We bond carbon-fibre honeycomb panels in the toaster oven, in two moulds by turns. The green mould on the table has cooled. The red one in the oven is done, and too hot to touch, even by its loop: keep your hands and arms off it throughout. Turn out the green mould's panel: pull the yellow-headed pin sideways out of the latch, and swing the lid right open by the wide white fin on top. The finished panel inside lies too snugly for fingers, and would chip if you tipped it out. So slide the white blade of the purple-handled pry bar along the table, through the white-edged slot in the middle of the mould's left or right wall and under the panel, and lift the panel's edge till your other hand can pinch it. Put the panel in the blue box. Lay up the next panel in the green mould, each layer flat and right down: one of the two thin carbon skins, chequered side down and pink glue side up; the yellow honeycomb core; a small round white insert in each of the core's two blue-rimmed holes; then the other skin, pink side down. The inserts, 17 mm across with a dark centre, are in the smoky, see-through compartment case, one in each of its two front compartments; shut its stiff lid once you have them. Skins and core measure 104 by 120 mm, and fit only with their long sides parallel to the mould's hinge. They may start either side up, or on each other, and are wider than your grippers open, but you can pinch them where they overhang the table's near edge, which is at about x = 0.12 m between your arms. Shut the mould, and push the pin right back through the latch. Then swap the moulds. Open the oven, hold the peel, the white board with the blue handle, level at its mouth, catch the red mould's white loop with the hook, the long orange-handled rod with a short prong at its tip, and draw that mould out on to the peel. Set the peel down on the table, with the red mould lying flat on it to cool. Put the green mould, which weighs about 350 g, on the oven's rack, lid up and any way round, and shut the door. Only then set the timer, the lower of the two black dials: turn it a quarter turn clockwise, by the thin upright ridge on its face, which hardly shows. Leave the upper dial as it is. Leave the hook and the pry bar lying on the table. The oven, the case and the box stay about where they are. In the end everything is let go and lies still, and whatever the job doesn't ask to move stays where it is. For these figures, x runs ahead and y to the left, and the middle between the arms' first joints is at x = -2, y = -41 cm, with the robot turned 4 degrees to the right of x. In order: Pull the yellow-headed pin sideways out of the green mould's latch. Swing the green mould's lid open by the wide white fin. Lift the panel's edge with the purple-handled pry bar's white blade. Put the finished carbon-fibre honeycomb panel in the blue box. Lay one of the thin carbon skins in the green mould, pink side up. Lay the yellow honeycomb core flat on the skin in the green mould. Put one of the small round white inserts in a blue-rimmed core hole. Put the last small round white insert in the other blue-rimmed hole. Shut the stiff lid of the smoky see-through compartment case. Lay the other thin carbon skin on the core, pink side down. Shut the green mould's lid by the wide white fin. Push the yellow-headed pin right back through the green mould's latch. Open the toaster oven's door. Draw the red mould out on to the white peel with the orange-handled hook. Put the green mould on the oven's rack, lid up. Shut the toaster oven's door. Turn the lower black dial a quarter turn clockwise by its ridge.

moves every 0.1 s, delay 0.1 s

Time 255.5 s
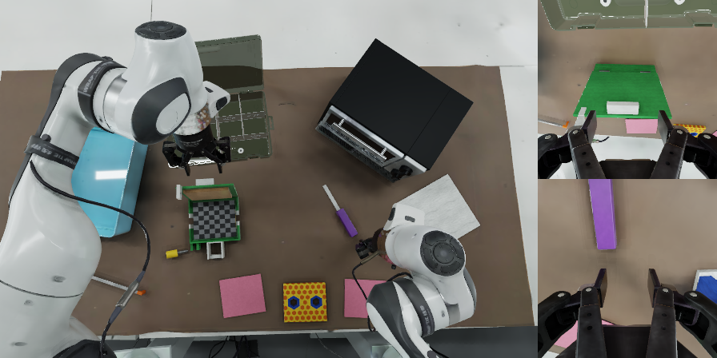C582 R576709238502600500589498546046e606582141 L467675280501590457600503509070e422619202

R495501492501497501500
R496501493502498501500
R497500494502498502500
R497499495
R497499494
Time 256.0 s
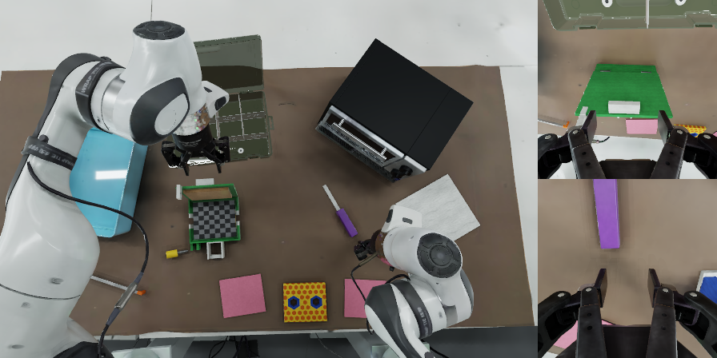C582 R575710238502600500588498547046e606582141 L466675280501590457600503509070e421618202

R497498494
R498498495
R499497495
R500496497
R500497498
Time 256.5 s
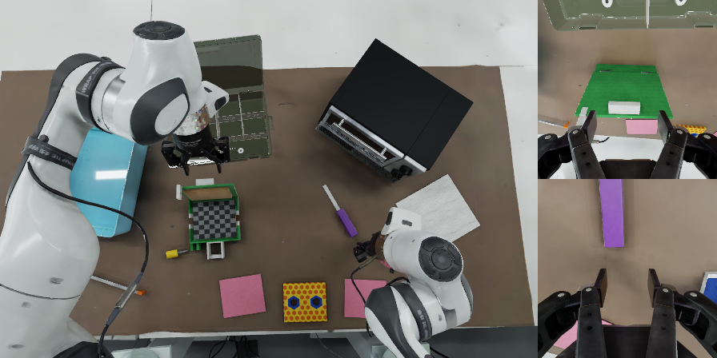C582 R574710237500600501588499548046e606582140 L467675280501590457600503509070e421618202

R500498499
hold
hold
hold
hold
